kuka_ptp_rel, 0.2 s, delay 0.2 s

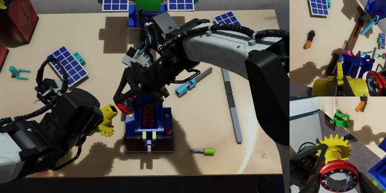R joints 33 128 89 -45 -58 20, 285 40 228, -41 74 -53, 5 -56 -83, 61. L joints -45 79 31 -7 -19 -76, 262 129 217, 62 -15 -77, 43 -76 49, 10. Camera 12 -7 856, 41 0 -91, -1 -100 -1

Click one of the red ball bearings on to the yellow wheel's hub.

R: PTP_REL {A1 -0.07, A2 0.10, A3 -0.04, A4 0.00, A5 -0.09, A6 -0.08}
R: GRIP(19.8)
L: PTP_REL {A1 0.00, A2 -0.10, A3 -0.02, A4 0.00, A5 0.00, A6 0.00}
L: GRIP(0.0)
